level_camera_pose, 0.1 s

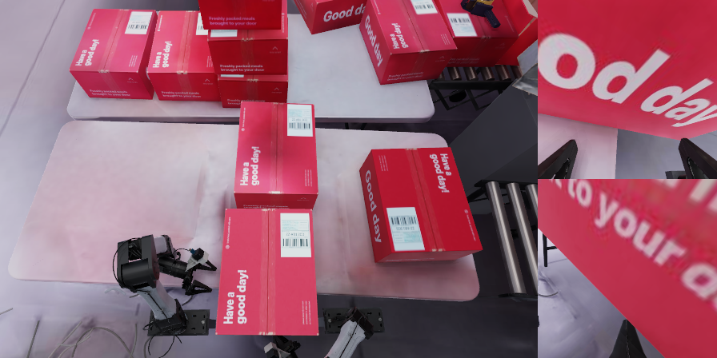R 27 1277 -15, -50 23 84, 74 -40 54, 0. L -201 1187 156, 92 32 -24, -3 -53 -84, 94. Camera 1248, 1 91 42, 100 -1 0
R507819246450523584574460554000 L450797289592532476497447416094

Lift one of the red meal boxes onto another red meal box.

R507816247449517584571452552000 L450797289592532476497447416095
